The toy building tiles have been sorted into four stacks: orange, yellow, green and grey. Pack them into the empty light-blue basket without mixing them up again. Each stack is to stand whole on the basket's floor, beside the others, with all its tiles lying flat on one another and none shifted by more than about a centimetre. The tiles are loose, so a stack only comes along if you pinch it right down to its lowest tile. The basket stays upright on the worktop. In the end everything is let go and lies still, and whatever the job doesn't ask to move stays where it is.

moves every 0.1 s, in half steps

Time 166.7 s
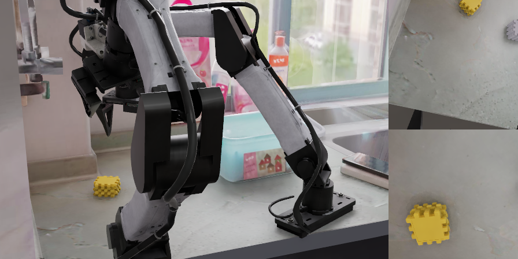C518 R460611573497600503597503474091 L466568490480579558581480556092

R442502464495480505500
R448502468495482503500
R448504468497482506500
R454508467495484503500
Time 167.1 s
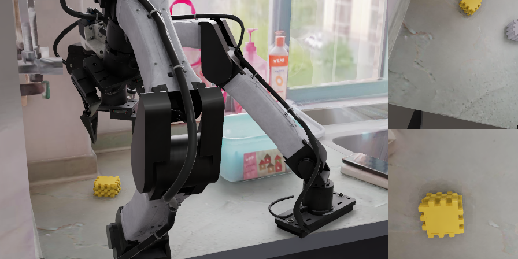C518 R453614570498600502598502482091 L466568490480579558581480556092

R465500473495488503500
R473500480497492506500
R478502483497492506500
R482504483497494506500
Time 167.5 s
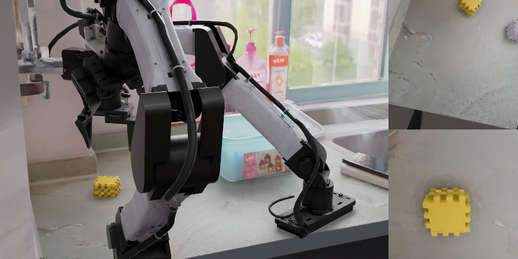C518 R451615569499600502599501485091 L466568490480579558581480556092

R482510483495494503500
R484514484495494503500
R484518484496494501500
R486514482496494501500
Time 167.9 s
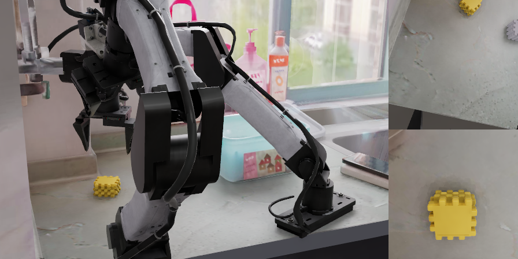C518 R449617569499600502599502486091 L466568490480579558581480556092

R491512481496494501500
R490506482496494501500
R492504483496496501500
R492500483496496501500
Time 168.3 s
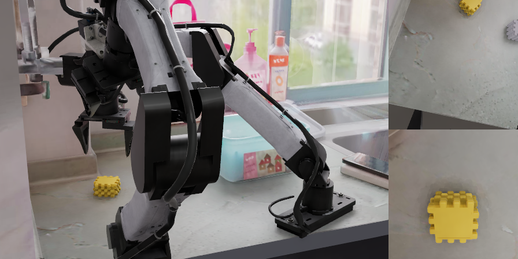C518 R449618569499600502599502487091 L466568490480579558581480556092

R492500483496496501500
R492500485
R493498491
R494494497
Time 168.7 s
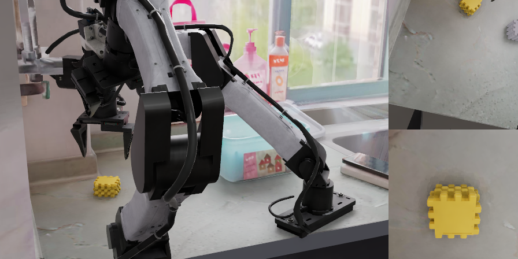C518 R448619567499600500599501488091 L466568490480579558581480556092

R496492501
R496492501
R500496502
hold
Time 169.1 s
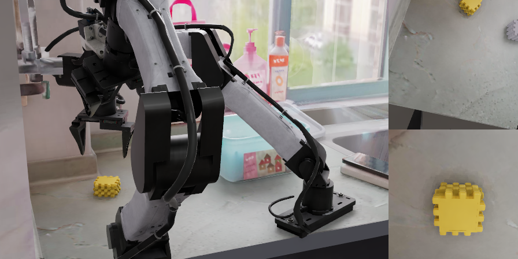C518 R447618567497600500599503488091 L466568490480579558581480556092

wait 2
R506526499
R510552497500500498500
R521574495499500494500
R521556495
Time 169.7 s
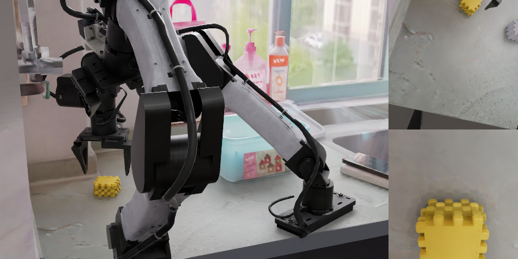C518 R448629566501600499599499488091 L466568490480579558581480556092

R512534498500500500500
R508518499
R504514501
R508516499502500500500
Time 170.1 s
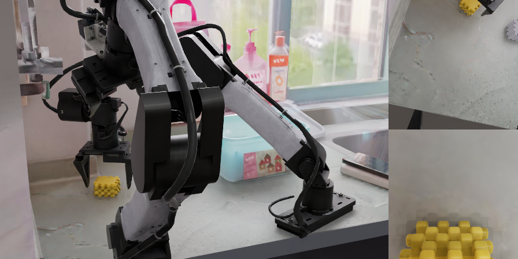C518 R449638566502600499599498489091 L466568490480579558581480556092

R508508499
R500504502
R495506503502500502500
R492508503501500504500
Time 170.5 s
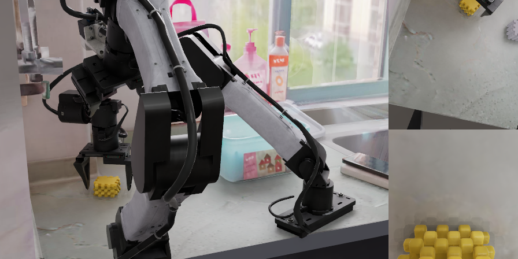C518 R449638566501600499599499489091 L466568490480579558581480556092

R495514503502500502477
R504518501500500498477
R510522499501500496488
R510520499
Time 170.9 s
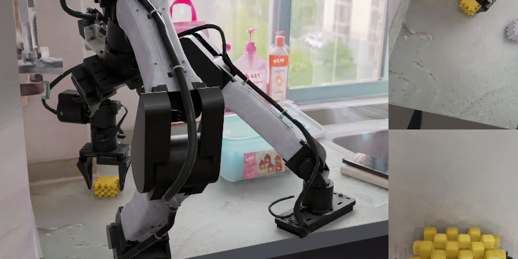C518 R448639567499600500599501489068 L466568490480579558581480556092

R512518498
R512518498
R512516498
R510516497
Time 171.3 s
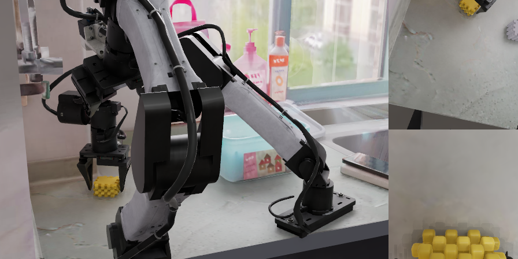C518 R448640566500600500599500489068 L466568490480579558581480556092

R510514499
R508510499
R506506501
R504504501
R504504501
R504504501
R504504501
R504504501
R504504501
R504504501
R504504501
R504504501
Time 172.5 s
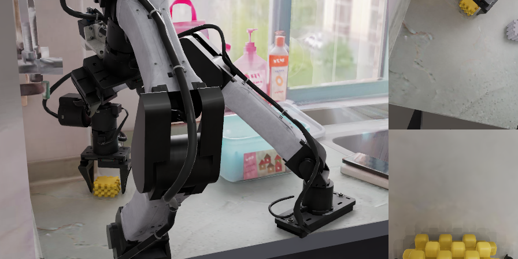C518 R449640566500600499599499489068 L466568490480579558581480556092

R504504501500500498476
R504504501500500498476
R500504500500500500488
R500504500500500500490
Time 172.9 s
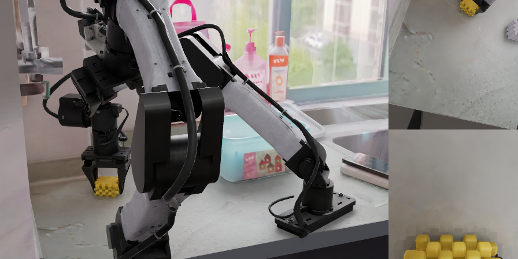C518 R449641566501600500599499489055 L466568490480579558581480556092

R500504500500500500490
R500504500500500500490
R502492500
R502480500502500502490
R508454503
R515430506500496502490
R544406516501490504490
R560386531503486510490
R577372539504482515490
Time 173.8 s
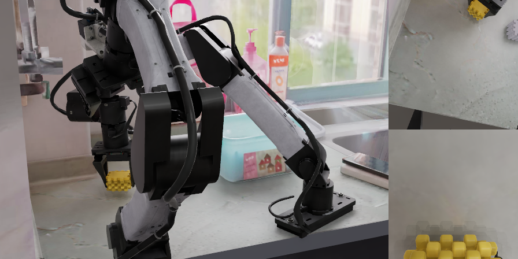C518 R456636565506600498600494494055 L466568490480579558581480556092

R588372553504482515490
R597384554502478512490
R600394548503476508490
R603396543503472508490
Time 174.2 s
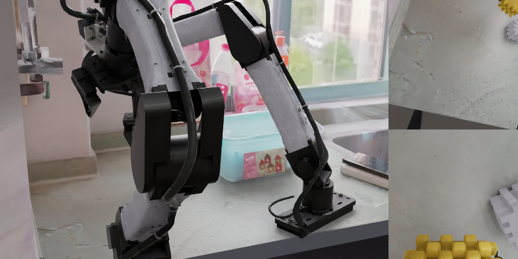C518 R474620573504600498600496504055 L466568490480579558581480556092

R603396541503472508490
R596406538503474510490
R586420534503476510490
R581434528503476508490
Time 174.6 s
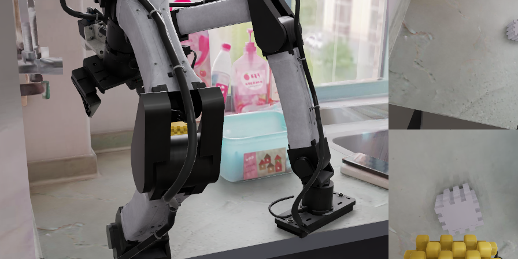C518 R490610578503600498599498515055 L466568490480579558581480556092

R581442526503478508490
R583446526503478508490
R585448526503480508490
R585454524503478508490
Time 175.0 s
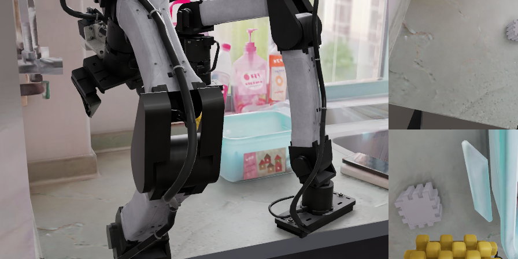C518 R503605583502600498597498524055 L466568490480579558581480556092

R588460522503478506490
R586466522503478506490
R583470526505480507490
R583472528507480509490
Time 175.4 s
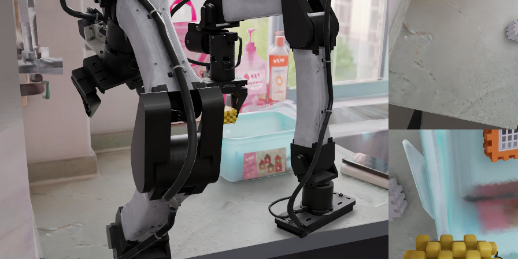C518 R517604587502600498595499531055 L466568490480579558581480556092

R577474529509480509490
R565480525507480507490
R550486521507482507490
R540488518507486507490
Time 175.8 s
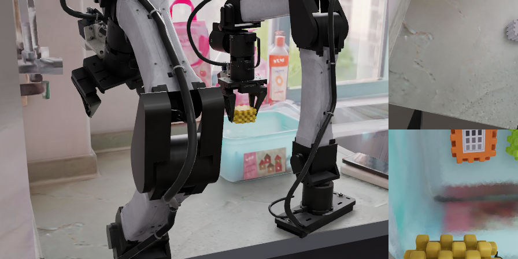C518 R527605590502600497593500537055 L466568490480579558581480556092

R534486515507490507490
R525480512507492507490
R513484510507494507490
R507488509507498507490
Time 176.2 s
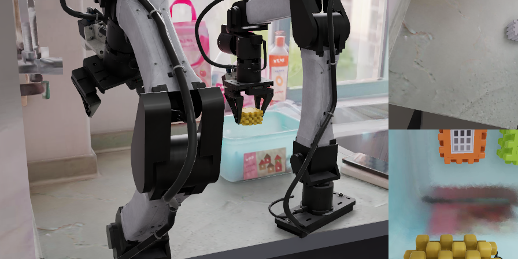C518 R531607592501600497591500542055 L466568490480579558581480556092

R505492509505500505490
R505492509503502505490
R505496511
R507500511
